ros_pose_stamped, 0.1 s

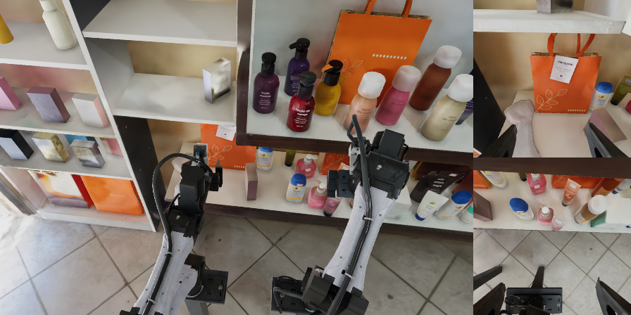R 191 -225 312, 49 -2 -87, 1 -100 3, 92. L 282 169 253, 98 0 -22, 0 -100 1, 69. Camera -287 19 955, 65 7 -76, 11 -99 1
right_pose: {position: {x: 0.1908, y: -0.2251, z: 0.3118}, orientation: {x: 0.967, y: 0.008, z: 0.255, w: 0.014}}
right_gripper: {position: 0.0918}
left_pose: {position: {x: 0.2818, y: 0.1692, z: 0.2525}, orientation: {x: 0.780, y: 0.005, z: 0.626, w: 0.003}}
left_gripper: {position: 0.0690}

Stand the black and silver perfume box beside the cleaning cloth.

right_pose: {position: {x: 0.1909, y: -0.2251, z: 0.3120}, orientation: {x: 0.967, y: 0.008, z: 0.255, w: 0.015}}
left_pose: {position: {x: 0.2869, y: 0.1723, z: 0.3184}, orientation: {x: 0.765, y: -0.098, z: 0.631, w: 0.083}}
left_gripper: {position: 0.0699}
